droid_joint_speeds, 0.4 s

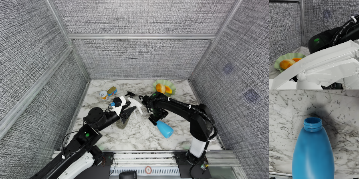R joints 44 110 87 -85 8 9, 221 -121 101, -13 -31 -94, 59 -79 17, 83. L joints -38 42 39 4 18 0, 205 74 350, 55 -84 1, -84 -55 0, 30. Camera -55 65 796, 64 0 -77, -1 -100 0

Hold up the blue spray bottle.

[-0.01, -0.02, -0.27, 0.30, 0.00, -0.01, 0.12, 0.00, 0.00, 0.03, -0.04, 0.00, 0.00, 0.99]
